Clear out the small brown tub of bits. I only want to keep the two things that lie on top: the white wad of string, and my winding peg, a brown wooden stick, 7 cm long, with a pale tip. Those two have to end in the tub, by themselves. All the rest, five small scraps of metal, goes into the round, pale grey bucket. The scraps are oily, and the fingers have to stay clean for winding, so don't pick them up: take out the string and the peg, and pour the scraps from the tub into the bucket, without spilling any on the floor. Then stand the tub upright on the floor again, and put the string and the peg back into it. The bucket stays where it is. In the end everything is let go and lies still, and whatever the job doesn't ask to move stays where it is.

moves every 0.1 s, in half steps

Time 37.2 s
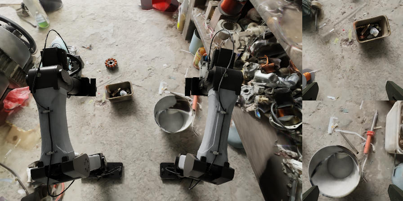C561 R550647343498588547600502500092 L433647342501589545600498502092

L507520518494508502492
L514540533490518505492
L525572562481532507483
L532592578475542510486
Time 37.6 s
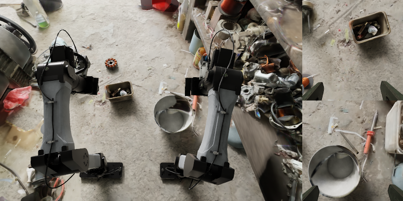C561 R550647343498588547600502500092 L436654349504592539600499492075

L535604590473550512479
L537608590473554514485
L537604592473556514479
L537594595477558514485
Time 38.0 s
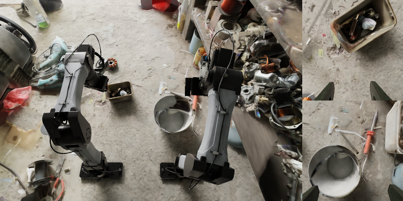C561 R550647343498588547600502500092 L441673361507598519595499470050

L534584600483556513480
L533580596485554511487
L523572568491542509492
L515564543496530506500
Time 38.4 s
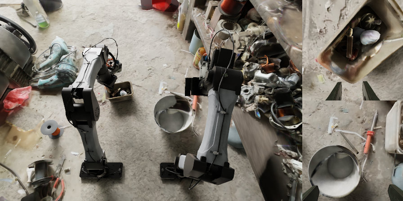C561 R550647343498588547600502500092 L447691376506600504584497446029

L506530524502518504500
L505510514502510502500
L504506506500508502500
L504506506
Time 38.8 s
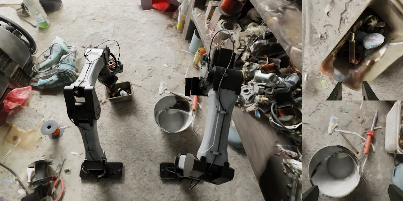C561 R550647343498588547600502500092 L447693378504600505582499442029

L506506506
L506504506
L504504506
L502502506
